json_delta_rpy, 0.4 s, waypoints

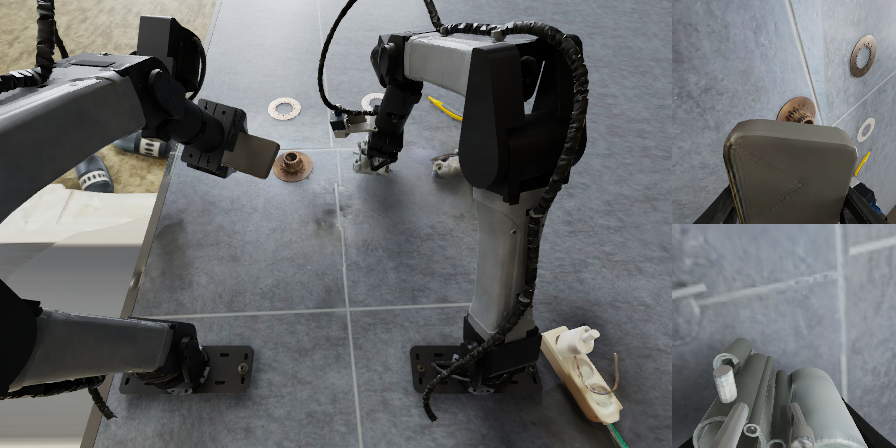R 430 -96 45, 7 15 -99, 99 -13 5, 69. L 344 172 147, 46 -18 -87, 81 -31 50, 68. Camera -46 -4 560, 50 0 -87, 0 -100 0

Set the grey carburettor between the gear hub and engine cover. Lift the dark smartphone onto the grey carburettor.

{"right": {"position": {"x": -10.6, "y": 5.0, "z": -23.8}, "rotation": {"roll": 0.6, "pitch": 4.0, "yaw": 0.8}, "grip": 0.30}, "left": {"position": {"x": 7.2, "y": -2.9, "z": 3.6}, "rotation": {"roll": -0.6, "pitch": -2.0, "yaw": -0.5}, "grip": 0.30}}
